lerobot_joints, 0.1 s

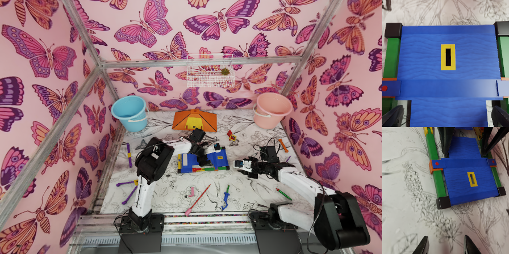R joints 7 68 27 -19 -32 -72, 240 -185 76, 36 58 -73, 93 -16 33, 34. L joints -37 121 76 -18 29 45, 331 -40 26, 3 -62 -78, -100 -4 -1, 90. Camera -118 65 872, 63 0 -78, -2 -100 -2
{"right_j1.pos": 6.6, "right_j2.pos": 67.8, "right_j3.pos": 26.8, "right_j4.pos": -19.0, "right_j5.pos": -32.1, "right_j6.pos": -72.1, "right_grip.pos": 37, "left_j1.pos": -37.1, "left_j2.pos": 121.4, "left_j3.pos": 75.8, "left_j4.pos": -18.0, "left_j5.pos": 29.0, "left_j6.pos": 45.4, "left_grip.pos": 98}

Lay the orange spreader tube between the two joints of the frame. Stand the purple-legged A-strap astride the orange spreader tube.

{"right_j1.pos": 0.2, "right_j2.pos": 69.4, "right_j3.pos": 30.4, "right_j4.pos": -22.8, "right_j5.pos": -31.5, "right_j6.pos": -71.2, "right_grip.pos": 37, "left_j1.pos": -36.6, "left_j2.pos": 120.2, "left_j3.pos": 75.6, "left_j4.pos": -19.7, "left_j5.pos": 29.3, "left_j6.pos": 46.0, "left_grip.pos": 98}
